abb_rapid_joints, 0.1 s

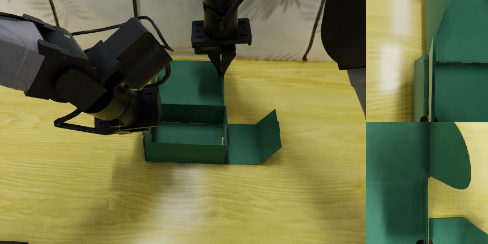R joints 35 130 120 -81 6 35, 361 -69 103, 2 -9 -100, 1 -100 9, 2. L joints -55 85 46 -22 -18 -54, 244 67 81, 53 -19 -83, 0 -98 22, 2. Camera -148 -21 514, 67 3 -75, 5 -100 0
T_ROB_R: MoveAbsJ [35.5,130.1,120.0,-81.3,5.5,34.8], vmax, fine, tool0;
T_ROB_R: g_MoveTo 1.8;
T_ROB_L: MoveAbsJ [-55.0,85.5,46.3,-21.6,-18.2,-53.9], vmax, fine, tool0;
T_ROB_L: g_MoveTo 1.9;

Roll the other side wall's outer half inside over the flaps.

T_ROB_R: MoveAbsJ [35.0,131.6,122.5,-82.7,5.3,34.5], vmax, fine, tool0;
T_ROB_R: g_MoveTo 0.0;
T_ROB_L: MoveAbsJ [-55.0,85.4,45.6,-22.3,-17.2,-53.7], vmax, fine, tool0;
T_ROB_L: g_MoveTo 0.0;
